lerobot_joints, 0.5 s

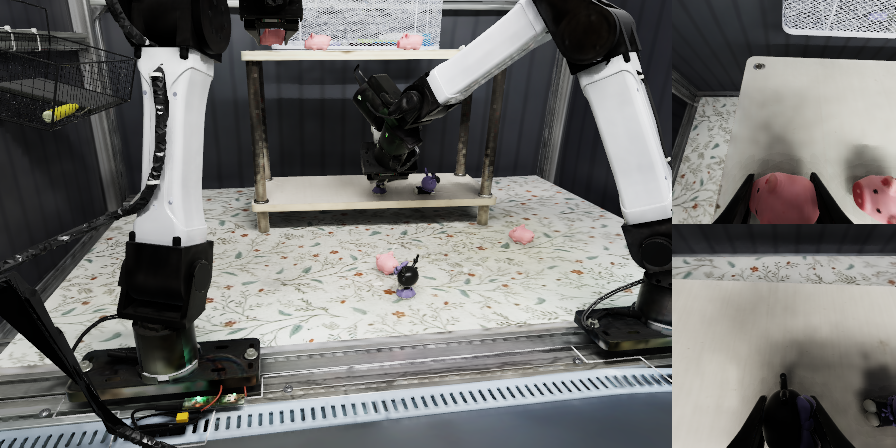R joints 40 117 81 -13 29 28, 448 -34 103, 74 0 -67, 0 -100 0, 33. L joints -22 106 128 -63 -16 -14, 459 171 369, 76 0 -65, 0 -100 0, 43. Camera -445 175 364, 92 -12 -37, -13 -99 0
{"right_j1.pos": 40.1, "right_j2.pos": 116.6, "right_j3.pos": 80.6, "right_j4.pos": -13.3, "right_j5.pos": 28.9, "right_j6.pos": 28.4, "right_grip.pos": 35, "left_j1.pos": -22.4, "left_j2.pos": 106.2, "left_j3.pos": 127.6, "left_j4.pos": -63.5, "left_j5.pos": -16.1, "left_j6.pos": -14.4, "left_grip.pos": 46}

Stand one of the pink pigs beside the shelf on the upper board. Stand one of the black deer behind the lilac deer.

{"right_j1.pos": 40.1, "right_j2.pos": 116.7, "right_j3.pos": 78.9, "right_j4.pos": -10.7, "right_j5.pos": 28.4, "right_j6.pos": 28.0, "right_grip.pos": 29, "left_j1.pos": -23.1, "left_j2.pos": 105.4, "left_j3.pos": 123.9, "left_j4.pos": -61.4, "left_j5.pos": -18.3, "left_j6.pos": -16.5, "left_grip.pos": 41}
